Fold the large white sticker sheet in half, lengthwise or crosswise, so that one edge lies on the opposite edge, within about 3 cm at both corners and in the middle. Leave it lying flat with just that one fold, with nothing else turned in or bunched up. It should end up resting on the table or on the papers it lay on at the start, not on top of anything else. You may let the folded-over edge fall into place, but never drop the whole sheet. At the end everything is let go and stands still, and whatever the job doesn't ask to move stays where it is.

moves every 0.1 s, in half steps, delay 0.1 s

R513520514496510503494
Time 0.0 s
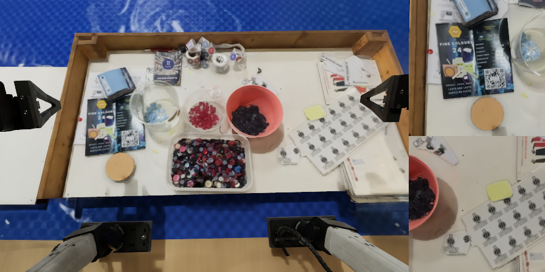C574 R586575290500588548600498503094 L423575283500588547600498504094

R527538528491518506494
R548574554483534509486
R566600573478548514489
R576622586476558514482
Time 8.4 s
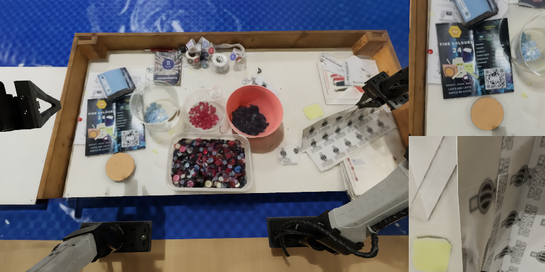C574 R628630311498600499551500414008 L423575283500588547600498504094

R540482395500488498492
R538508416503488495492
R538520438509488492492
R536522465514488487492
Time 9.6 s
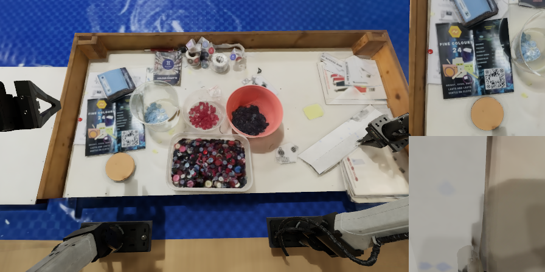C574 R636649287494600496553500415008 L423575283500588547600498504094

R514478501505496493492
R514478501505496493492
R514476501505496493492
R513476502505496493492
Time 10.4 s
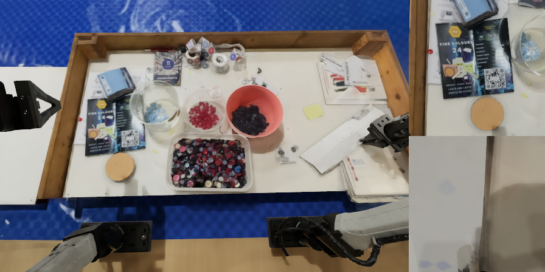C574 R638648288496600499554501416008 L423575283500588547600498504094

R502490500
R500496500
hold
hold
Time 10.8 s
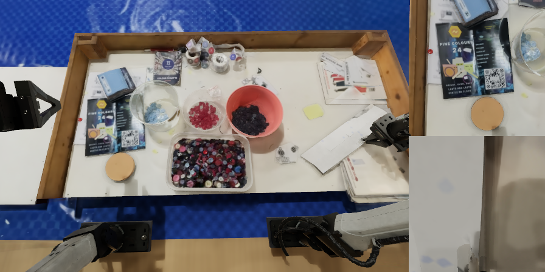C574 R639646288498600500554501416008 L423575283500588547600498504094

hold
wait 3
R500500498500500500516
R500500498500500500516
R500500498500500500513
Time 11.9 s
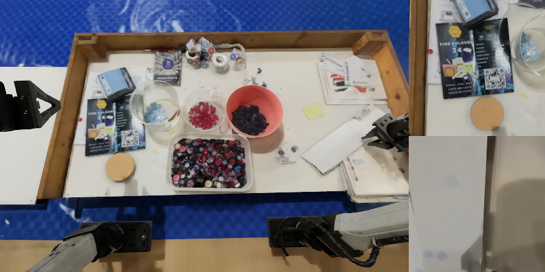C574 R639646288498600500554501416023 L423575283500588547600498504094

R498464500
R495428507502500498500
R494394513505500493500
R482372536508502486500
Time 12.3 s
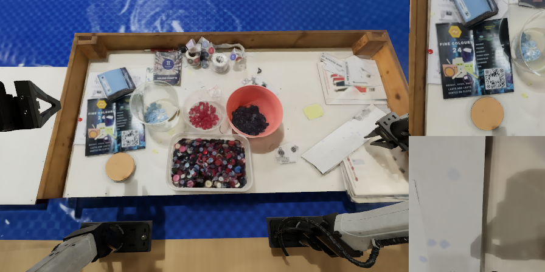C574 R639641288499600500554501416023 L423575283500588547600498504094

R463368551509502484500
R443386569509502484500
R436406574507504484500
R446438563504508487500
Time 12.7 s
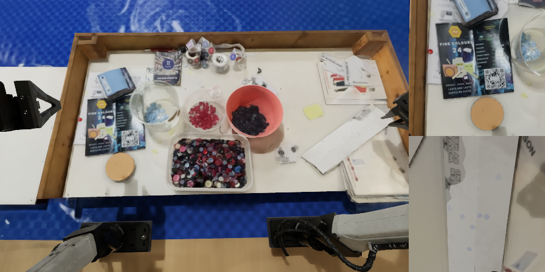C574 R634621299509599509557502418023 L423575283500588547600498504094

R462462548503510491500
R477480531501510494500
R488490523499510496500
R490494522499508496500
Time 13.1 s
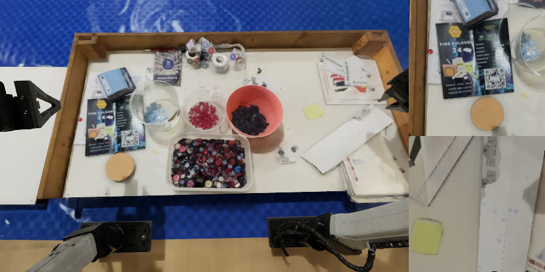C574 R627614307515598512557502418023 L423575283500588547600498504094

R490498524499506496500
R490504524500506498500
R492506524
R494508523498504498500
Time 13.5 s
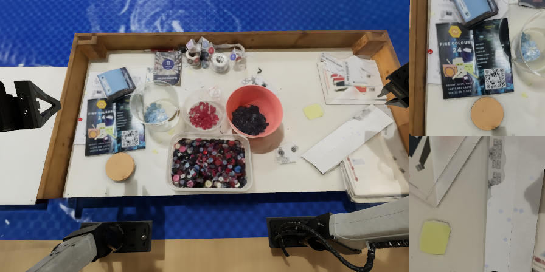C574 R626611309517598514556502417023 L423575283500588547600498504094

R492510526
R494516521496504499500
R497520517
R500524512494504501500
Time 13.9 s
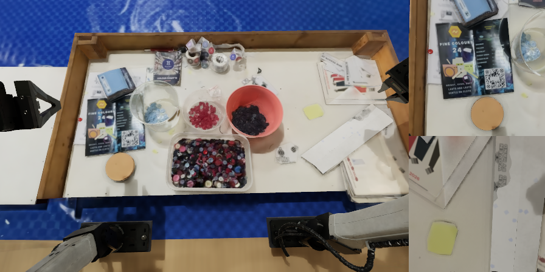C574 R624609311519597515556502417023 L423575283500588547600498504094

R502524512494504501500
R502524512494502501500
R502522510
R499512506
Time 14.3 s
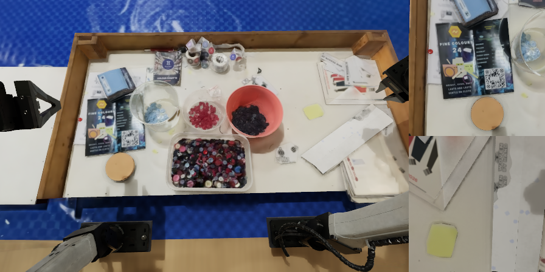C574 R624612312519597513555501416023 L423575283500588547600498504094

hold
R500496502
hold
hold
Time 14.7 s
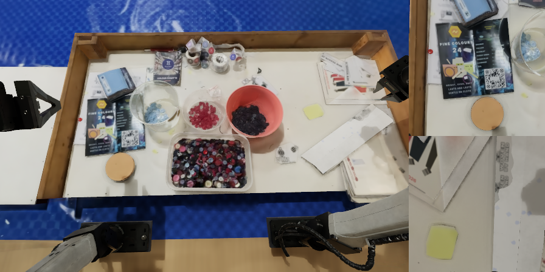C574 R624612312519597512554500416023 L423575283500588547600498504094

hold
hold
hold
hold
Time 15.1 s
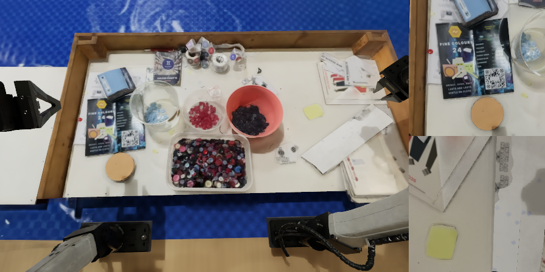C574 R624612312519597512554500416023 L423575283500588547600498504094

hold
hold
hold
hold
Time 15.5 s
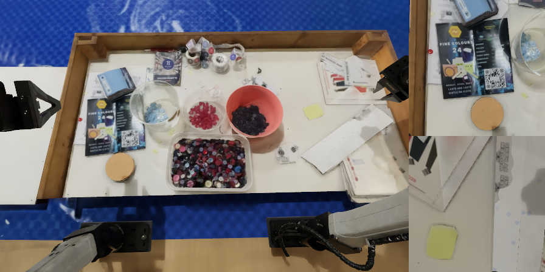C574 R624612312519597512554500416023 L423575283500588547600498504094

hold
hold
hold
hold
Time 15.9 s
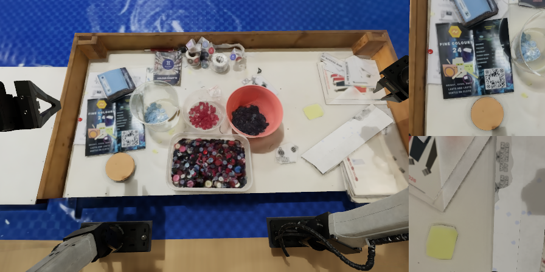C574 R624612312519597512554500416023 L423575283500588547600498504094

done
